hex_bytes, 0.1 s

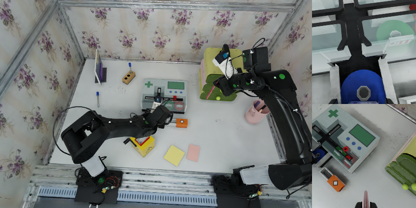R 246 567 471, -39 73 56, 80 -3 60, 6. L 10 818 464, 15 68 72, 98 0 -21, 46. Camera 885, 0 84 54, 100 -1 0

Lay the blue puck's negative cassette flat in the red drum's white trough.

800800800800800800FFF8038097FC800800800868
